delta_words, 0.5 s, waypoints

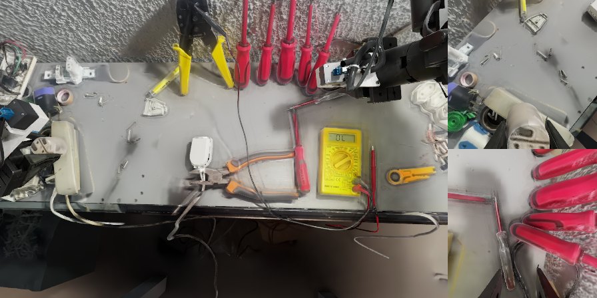R 190 548 246, -45 87 22, -11 -30 95, 34. L -334 510 115, 40 83 37, 64 3 -77, 39. Camera 609, -5 98 21, 100 5 0

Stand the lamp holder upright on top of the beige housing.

R right 6 down 24 near 1 tipnear 2 ccw 5 tipright 4 close 5 L left 2 down 15 near 6 tipnear 2 close 5
